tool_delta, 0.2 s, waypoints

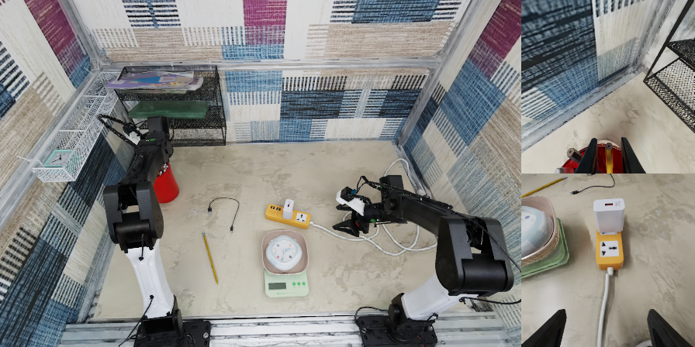R 245 778 458, -76 60 23, 32 4 95, 75. L -412 695 660, -63 62 46, 56 -4 83, 21. Camera 875, -1 77 64, 100 1 0

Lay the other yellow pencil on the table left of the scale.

R500500500500500500501 L494500506501499501499
